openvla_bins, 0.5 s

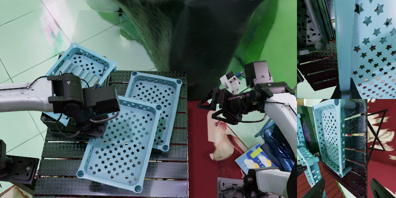R 186 36 946, -69 20 69, 69 47 55, 74. L -157 103 892, 8 48 87, 97 17 -18, 11. Camera 988, 0 -47 -88

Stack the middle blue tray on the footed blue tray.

128 128 128 128 128 128 200 151 92 148 129 127 125 0
